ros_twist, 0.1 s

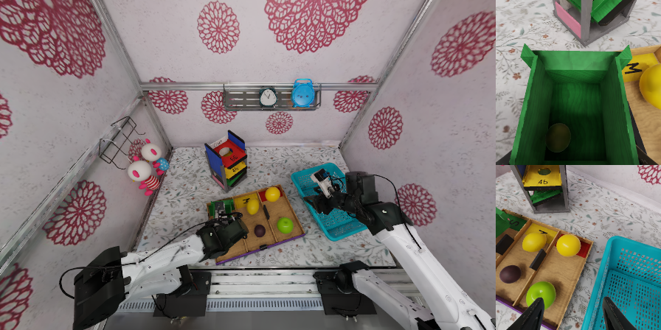R 263 -188 230, 59 49 -65, 64 -77 1, 60. L 214 167 86, 71 10 -69, 11 -99 -2, 77. Camera -61 61 800, 64 0 -77, -1 -100 0

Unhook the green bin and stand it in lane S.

right_twist: {linear: {x: 0.000, y: 0.000, z: 0.000}, angular: {x: 0.00, y: 0.00, z: 0.00}}
right_gripper: {position: 0.060}
left_twist: {linear: {x: 0.003, y: -0.008, z: -0.036}, angular: {x: -0.02, y: -0.05, z: -0.01}}
left_gripper: {position: 0.060}
